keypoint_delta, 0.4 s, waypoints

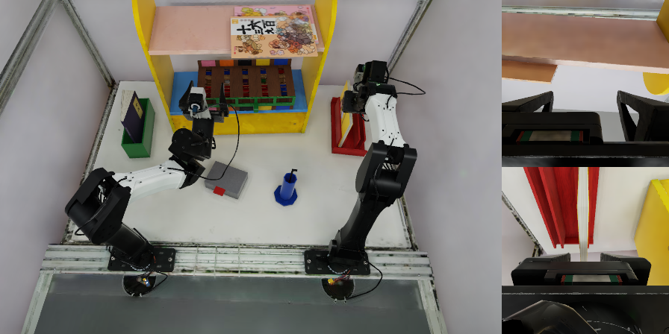R 358 782 685, 6 82 57, -99 0 11, 38. L -111 596 582, 7 -39 92, -100 1 8, 79. Camera 969, 1 87 49, 100 -1 0

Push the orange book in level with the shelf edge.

R500500500496500500504500499 L664474539472458466482458487
